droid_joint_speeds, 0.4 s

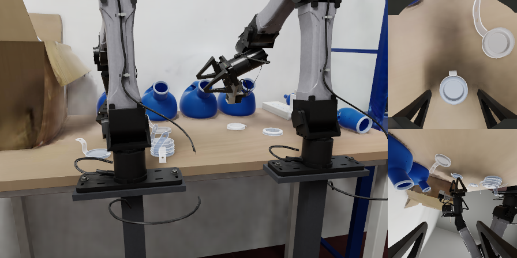R joints 5 96 65 -38 -62 93, 328 -18 170, 9 90 -43, -95 -5 -30, 90. L joints 8 92 47 -22 10 20, 338 223 35, 40 -11 -91, -25 -97 1, 89. Camera -577 173 276, 95 -17 -26, -17 -98 0

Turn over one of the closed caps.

[0.00, 0.00, 0.00, 0.00, 0.00, 0.00, 0.02, 0.02, 0.09, -0.10, 0.19, 0.01, 0.02, 0.03]
